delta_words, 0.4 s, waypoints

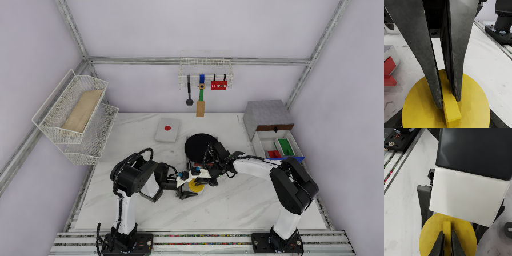R 32 816 358, -72 67 -20, -26 0 96, 9. L 26 854 357, 97 23 -1, -1 -1 -100, 72. Camera 890, 1 76 65, 100 -1 0

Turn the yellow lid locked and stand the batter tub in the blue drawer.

R right 1 down 1 cw 15 close 7 L near 1 tipaway 0 close 11
